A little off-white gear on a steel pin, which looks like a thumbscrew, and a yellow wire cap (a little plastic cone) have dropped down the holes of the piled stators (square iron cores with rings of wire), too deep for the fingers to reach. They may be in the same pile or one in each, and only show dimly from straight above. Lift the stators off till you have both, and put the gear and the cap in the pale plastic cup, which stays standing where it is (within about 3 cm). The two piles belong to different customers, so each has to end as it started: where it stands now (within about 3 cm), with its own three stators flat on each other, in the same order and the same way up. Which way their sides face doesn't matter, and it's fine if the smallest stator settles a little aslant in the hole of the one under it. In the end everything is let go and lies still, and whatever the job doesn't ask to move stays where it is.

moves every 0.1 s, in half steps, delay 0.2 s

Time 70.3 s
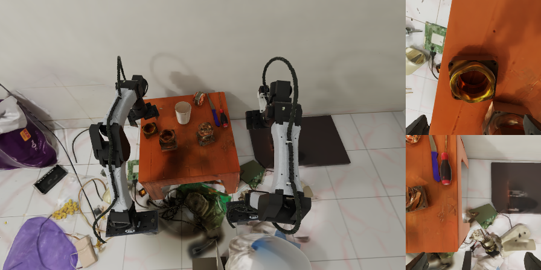C561 R550677359494588548599501510093 L429719383501600502591498541092

L498546496488502501500
L498546494488502501500
L498540494490502500500
L498526496492500500500
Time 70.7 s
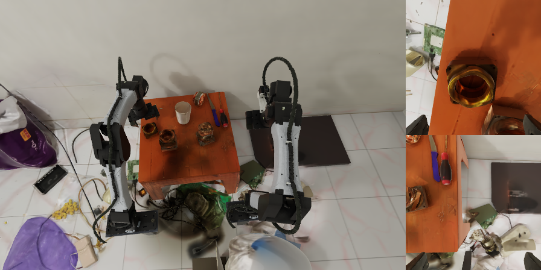C561 R550677359494588548599501510093 L429722383501600501591499541092

L500512496
hold
hold
L498496500
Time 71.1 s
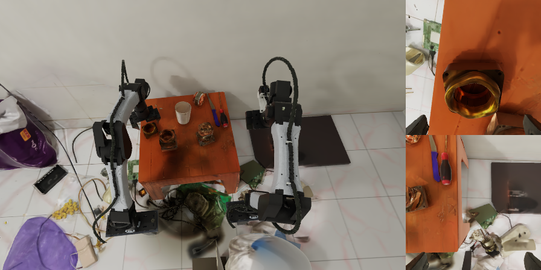C561 R550677359494588548599501510093 L429725383501600498591500540092

L500496500
L500496502
L500496502
L500496502
L500496502
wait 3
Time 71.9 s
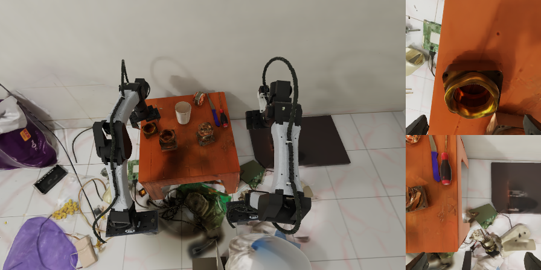C561 R550677359494588548599501510093 L429725383501600499591500540092

hold
hold
hold
hold
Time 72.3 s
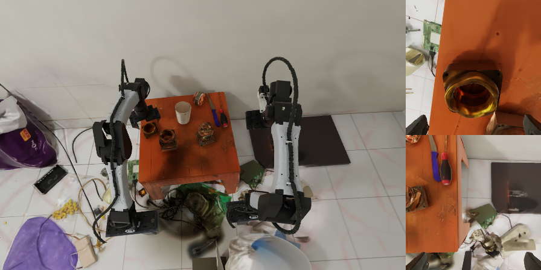C561 R550677359494588548599501510093 L429725383501600498591500540092

L496520504504502500500
L494538510506506500500
L494560506504506500500
L494570506504504500500
L494564506
L494558502502502500500
L494536504
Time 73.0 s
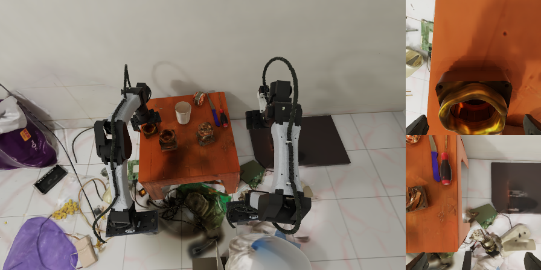C561 R550677359494588548599501510093 L429734382501600497592501539092

L494520504
L494510502
L496508500
L496506498
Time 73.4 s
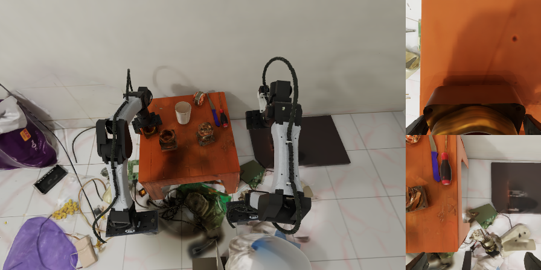C561 R550677359494588548599501510093 L429738382501600498592500539092

L496506498
L496504498500500500460
L496500500500500500460
L498498502502500500460
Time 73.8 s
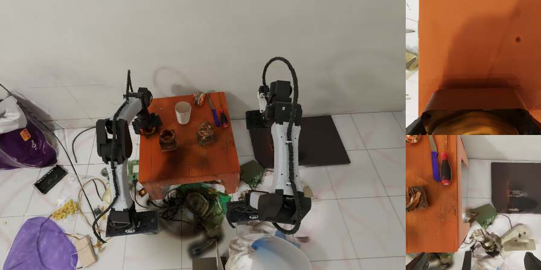C561 R550677359494588548599501510093 L428739382501600497592500539074

L498498502500500502460
L498498502500500502460
L498498502500500502460
L498498498
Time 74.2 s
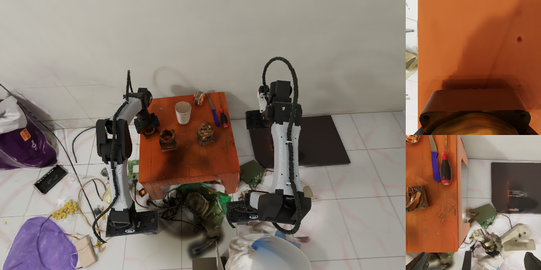C561 R550677359494588548599501510093 L428739382501600497592500539071

L498498494498500502490
L498468490496500502490
L497438488
L501386488
L506338492
L519308485508500502490
L534300466510500502490
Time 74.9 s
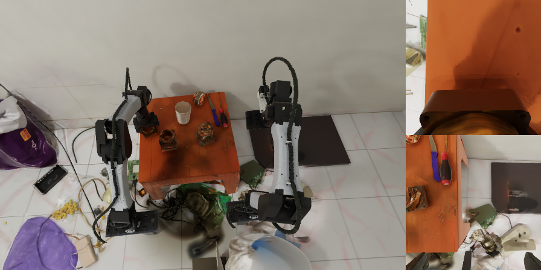C561 R550677359494588548599501510093 L428730382501600495592501539071

L567328433
L600352415
L626400408
L632438410
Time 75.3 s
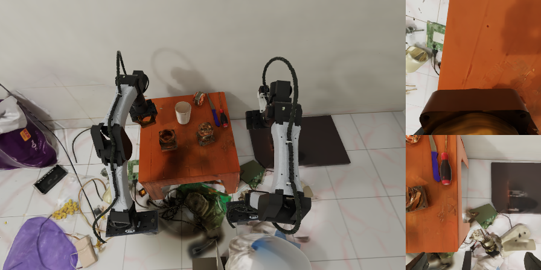C561 R550677359494588548599501510093 L435708379500600499593500538071

L591476426502492498490
L551500443500490498490
L521494475506488498490
L506480498510490498490
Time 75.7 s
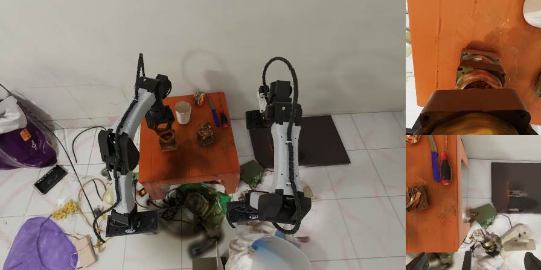C561 R550677359494588548599501510093 L453707365499600493594504534071

L508464506514494495490
L506462504514496495490
L504462500512496497490
L506462498510496498490
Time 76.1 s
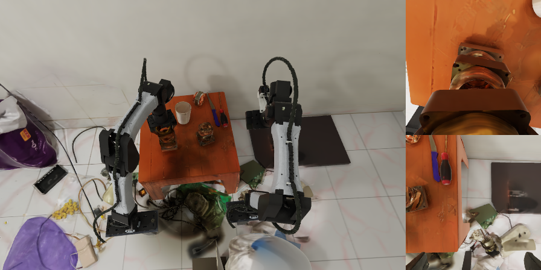C561 R550677359494588548599501510093 L453709366499600494593504537071

L504464496508498498490
L502474496506498498490
L500484498
L502494500
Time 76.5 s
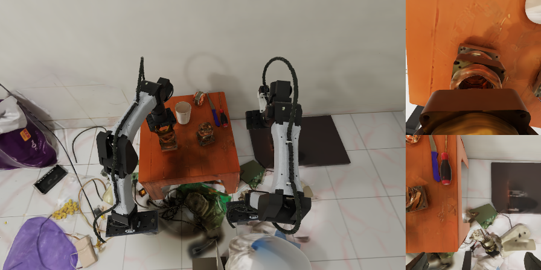C561 R550677359494588548599501510093 L453705366500600498592501539071

hold
hold
hold
hold
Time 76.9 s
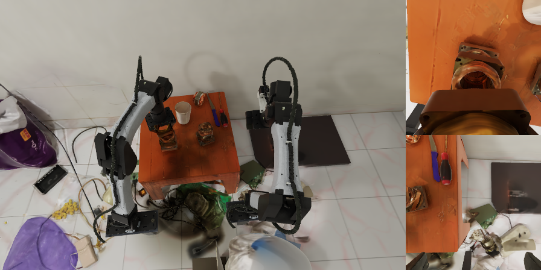C561 R550677359494588548599501510093 L453704366500600498592500539071

hold
L504522504502502500490
L508542506504502498490
L506558498500502500490
L504560494498502500490
L506536498
L506518502
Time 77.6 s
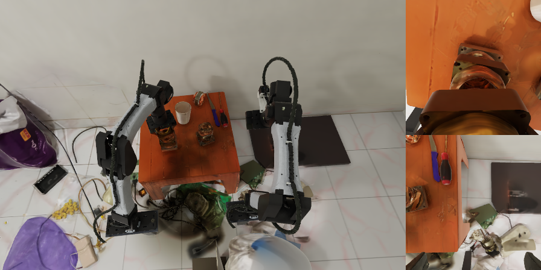C561 R550677359494588548599501510093 L453711364500600496592502539071

L506506504
L506502502
L504502498
L504502496
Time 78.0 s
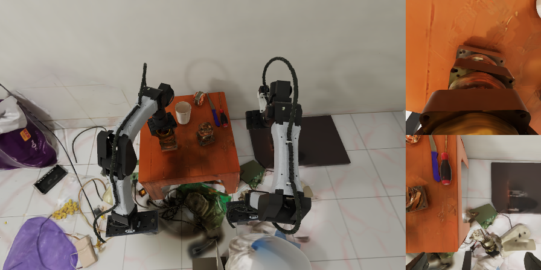C561 R550677359494588548599501510093 L453713365500600497592501539071

L502500496
hold
hold
hold
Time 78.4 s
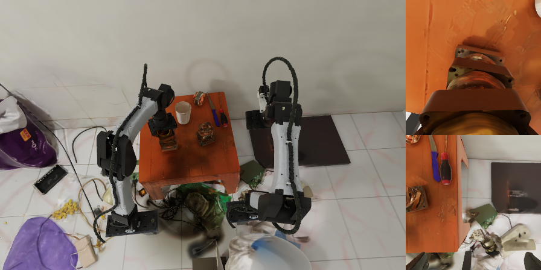C561 R550677359494588548599501510093 L453713365500600498592501539071

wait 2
L502504500
L502508504
L502512502
L502516502
L502514500
L502508502
L502506500
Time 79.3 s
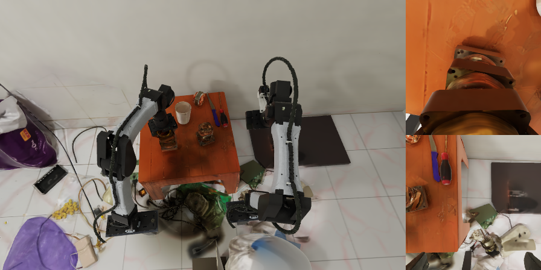C561 R550677359494588548599501510093 L454714365500600498592501539071

L502506500
L500506496498500502523
L498506492496500502523
L498474490496500502521
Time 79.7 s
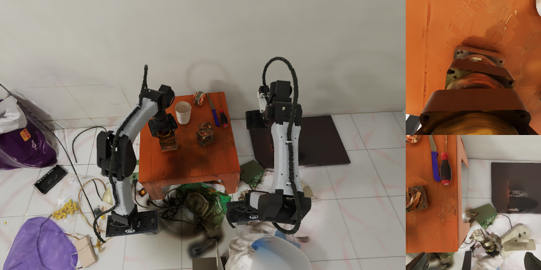C561 R550677359494588548599501510093 L454714365500600498592501538072

L493446488496498502500
L493406488504498500500
L493380486510498498500
L479400447518498505500
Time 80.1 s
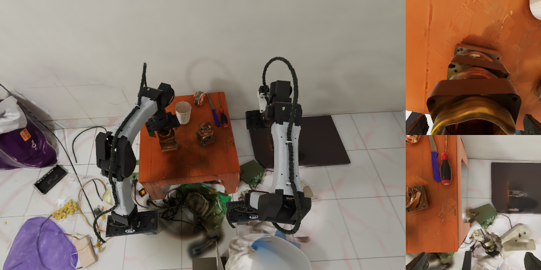C561 R550677359494588548599501510093 L454707365501600501592499538092

L466432412525498515500
L459474394519496521500
L460492416515496521500
L473506473511494517500
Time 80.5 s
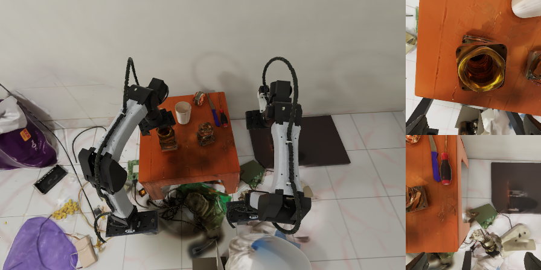C561 R550677359494588548599501510093 L451692351500599512593496536092

L482518505505492514500
L489520519500494510500
L493520518498496508500
L493520514496496508500
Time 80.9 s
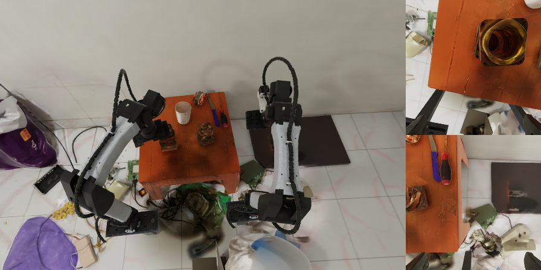C561 R550677359494588548599501510093 L449690346496598518593497537092

L493520512496496508500
L495520512496496508500
L496516508498498506500
L496508504
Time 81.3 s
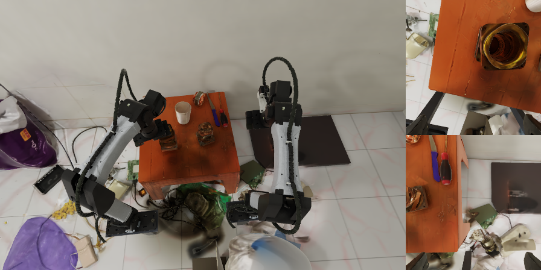C561 R550677359494588548599501510093 L448691347493598518592499538092

hold
hold
hold
hold
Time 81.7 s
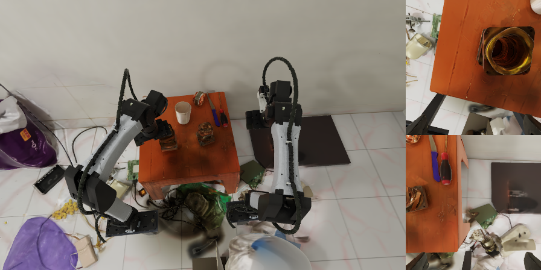C561 R550677359494588548599501510093 L448693348492598518592501539092

hold
hold
hold
hold
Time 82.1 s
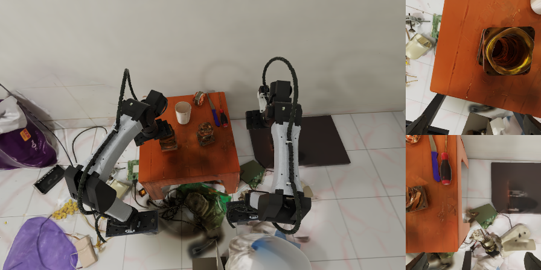C561 R550677359494588548599501510093 L448693348492598518592501539092

hold
hold
hold
hold
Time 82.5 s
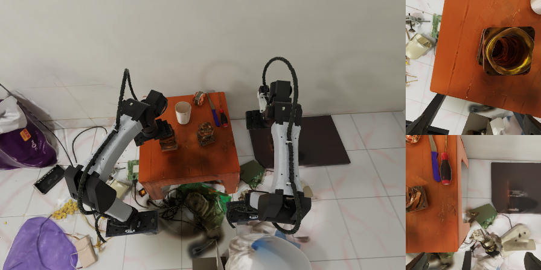C561 R550677359494588548599501510093 L448693348492598518592501539092

hold
hold
hold
hold
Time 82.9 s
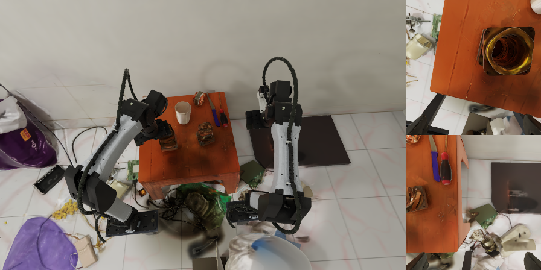C561 R550677359494588548599501510093 L448693348492598518592501539092

done
